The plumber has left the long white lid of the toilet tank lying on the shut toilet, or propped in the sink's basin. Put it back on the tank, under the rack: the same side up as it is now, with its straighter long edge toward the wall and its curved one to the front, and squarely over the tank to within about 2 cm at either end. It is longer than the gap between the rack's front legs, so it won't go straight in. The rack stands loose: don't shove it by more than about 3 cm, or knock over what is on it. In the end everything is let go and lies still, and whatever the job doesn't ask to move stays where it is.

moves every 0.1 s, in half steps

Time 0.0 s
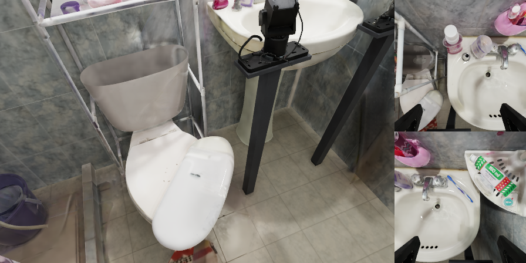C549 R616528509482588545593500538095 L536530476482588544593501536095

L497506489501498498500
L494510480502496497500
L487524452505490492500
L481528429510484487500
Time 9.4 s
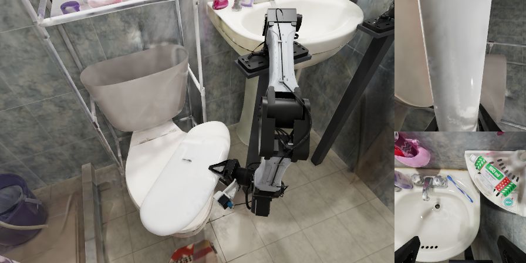C549 R616528509482588545593500538095 L501681360413529539472404509037

L486480470492498509490
L490486475494498506490
L495494490
L500496500
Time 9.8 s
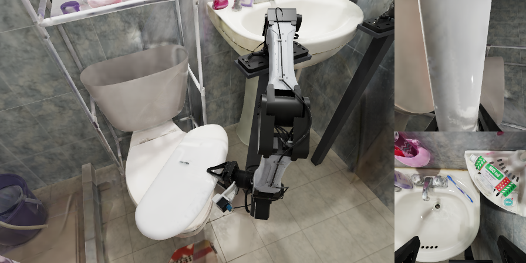C549 R616528509482588545593500538095 L499679356411527537475404512037

L501498503
L501500506
L501500506
hold
L498496503
L494492506
L488480509
L480472506
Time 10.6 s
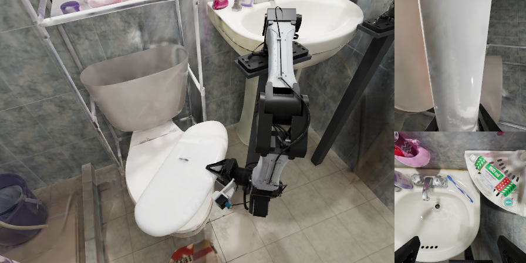C549 R616528509482588545593500538095 L498676359412527539475404510037

L470460503497500501490
L462452500496500502490
L457442501
L453436504496498502490
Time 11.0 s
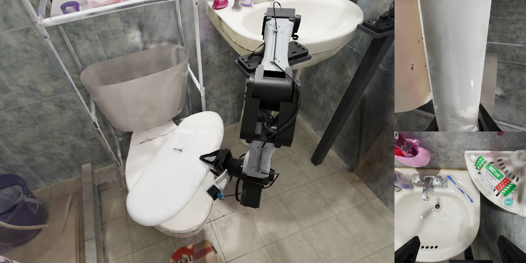C549 R616528509482588545593500538095 L494668362413527541474404509037

L450432504496498502490
L449432499495498504490
L448432496491498506490
L449430494491498506490
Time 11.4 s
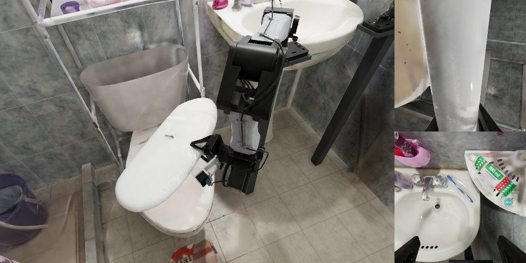C549 R616528509482588545593500538095 L487656367415528544472404508037

L448428496491498506490
L447426495491498506490
L444422498490498508490
L442418499490498508490
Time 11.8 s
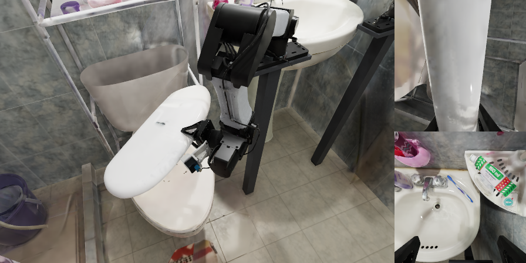C549 R616528509482588545593500538095 L480643373416529546471405508037

L440416502489498507490
L437414503487496506490
L434412508483494504490
L430412510482492503490
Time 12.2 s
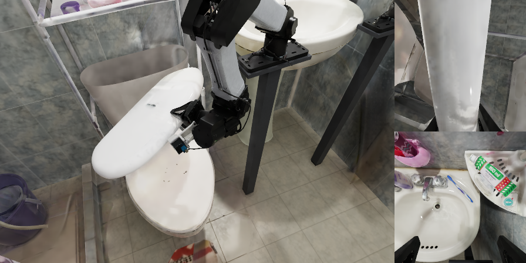C549 R616528509482588545593500538095 L474631379418529549470405507037

L422412520480488502490
L418410526481484500490
L416414537478482501490
L417418543478478501490
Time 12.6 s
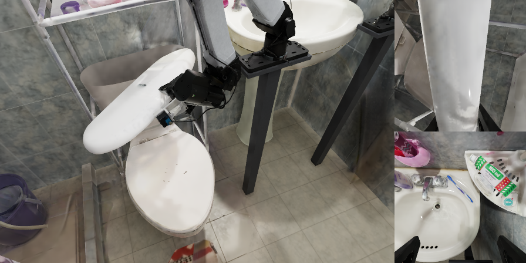C549 R616528509482588545593500538095 L467619392422535552464407510037

L423430544477476502490
L433440543479474503490
L444448541480474506490
L453450541480474506490
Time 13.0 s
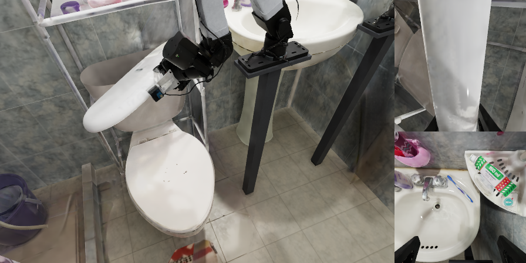C549 R616528509482588545593500538095 L462612410427545551456412516037

L460452541480478509490
L466452543481482512490
L473458540484486511490
L478464538485488512490
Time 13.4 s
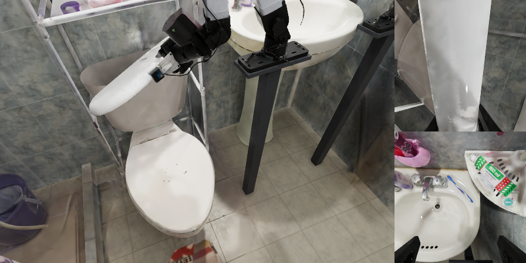C549 R616528509482588545593500538095 L464609424431552550453415522037

L478468538489492514490
L477470537490496515490
L470472538493502519490
L463470536493506522490
